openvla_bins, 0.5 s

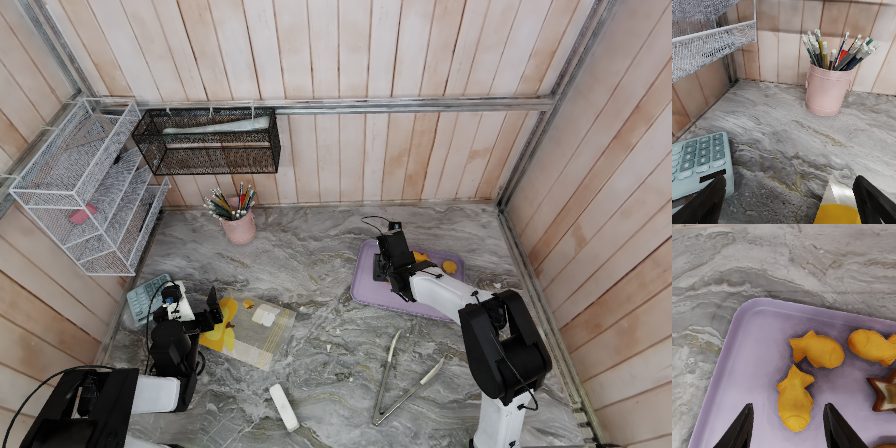R 143 108 972, -1 -3 100, 100 3 1, 50. L -348 176 875, -16 -63 76, 98 -18 6, 93. Camera 894, -2 -64 -77

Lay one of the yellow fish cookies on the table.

132 149 153 111 134 123 139 128 128 128 128 128 128 255
